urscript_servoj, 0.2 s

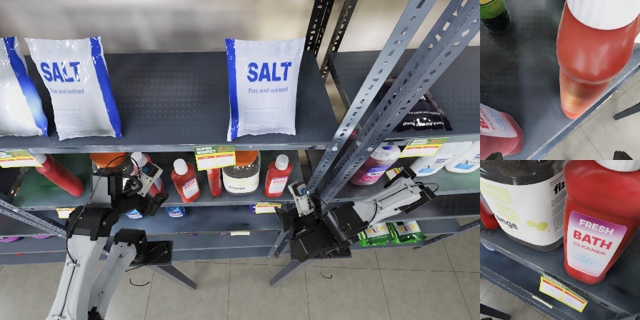R joints 113 38 39 -83 57 82, 99 -183 560, 74 40 -54, 47 -88 0, 88. L joints -8 26 41 -62 22 23, 152 226 565, 57 -45 -68, -63 -77 -2, 71. Camera -189 -9 1302, 52 -3 -86, -4 -100 2
servoj([1.9798, 0.6674, 0.6740, -1.4572, 0.9945, 1.4299]) # right
rq_move(12) # right
servoj([-0.1348, 0.4572, 0.7083, -1.0762, 0.3795, 0.4091]) # left
rq_move(59) # left

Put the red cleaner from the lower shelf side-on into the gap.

servoj([1.9794, 0.6604, 0.6805, -1.4651, 1.0015, 1.4239]) # right
rq_move(13) # right
servoj([-0.0736, 0.4381, 0.5140, -0.8366, 0.6401, 0.4609]) # left
rq_move(55) # left
